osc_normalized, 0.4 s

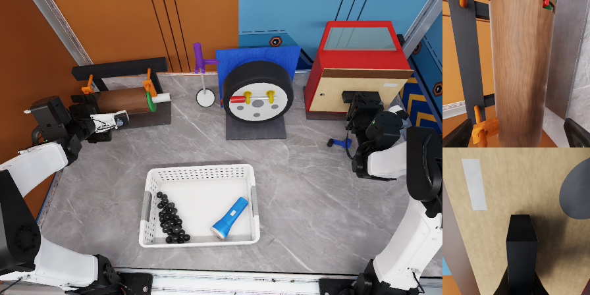R 518 -367 121, 100 -5 -5, -5 1 -100, 16. L 460 393 143, 87 -6 -48, -49 -7 -87, 98. Camera -5 -11 720, 50 7 -86, 3 -100 -6

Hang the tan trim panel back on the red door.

[0.027, 0.000, -0.014, -0.003, -0.066, 0.002, 1.00, 0.000, 0.000, 0.000, 0.000, 0.000, 0.000, -1.00]
